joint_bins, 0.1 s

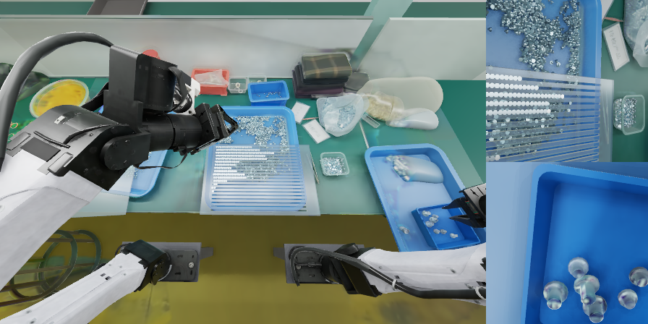R joints -67 102 75 -59 0 6, 134 -542 75, 4 -7 -100, -95 -30 -2, 21. L joints -24 66 61 -41 18 -43, 278 52 225, 48 -55 -68, 3 -77 64, 62. Camera 52 2 559, 41 1 -91, 1 -100 0

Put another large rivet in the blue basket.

129 125 125 125 129 143 61 128 128 128 128 128 128 172
